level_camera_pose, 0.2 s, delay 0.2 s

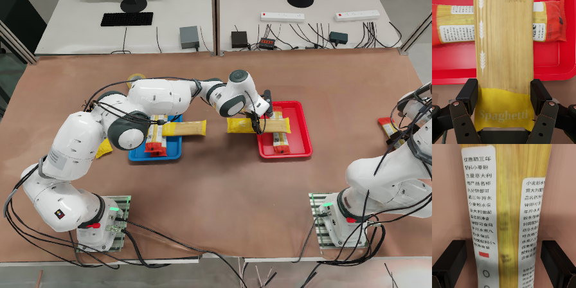R 899 1061 525, 0 100 0, 99 0 15, 82. L 190 977 581, 34 94 -2, 0 -2 -100, 67. Camera 1073, -2 90 44, 100 2 0
R725765381500600500599500515082 L548744395534594498500498400067

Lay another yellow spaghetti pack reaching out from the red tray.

R725765381500600500599500515083 L553752400537593500501500400027
